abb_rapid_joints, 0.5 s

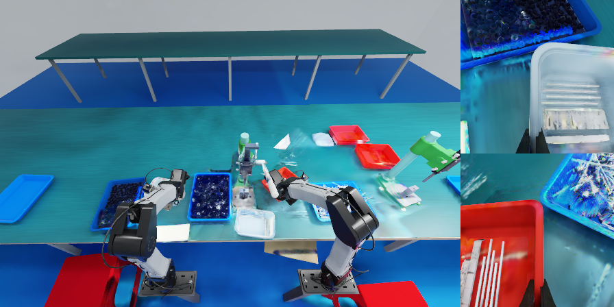R joints 29 104 63 -37 43 82, 359 -244 79, 46 -53 -71, -82 -56 -11, 6. L joints -4 93 53 -36 -42 -78, 317 399 89, 22 66 -72, 97 -23 9, 6. Camera -107 59 876, 68 0 -74, -1 -100 -1
T_ROB_R: MoveAbsJ [28.9,103.6,62.7,-37.3,43.1,82.4], vmax, fine, tool0;
T_ROB_R: g_MoveTo 6.4;
T_ROB_L: MoveAbsJ [-4.1,93.4,53.3,-36.0,-42.3,-77.6], vmax, fine, tool0;
T_ROB_L: g_MoveTo 6.1;

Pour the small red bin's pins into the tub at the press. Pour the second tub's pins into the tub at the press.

T_ROB_R: MoveAbsJ [28.9,102.4,63.9,-37.1,44.4,82.8], vmax, fine, tool0;
T_ROB_R: g_MoveTo 0.0;
T_ROB_L: MoveAbsJ [-4.2,92.1,54.3,-35.2,-43.5,-78.1], vmax, fine, tool0;
T_ROB_L: g_MoveTo 0.0;
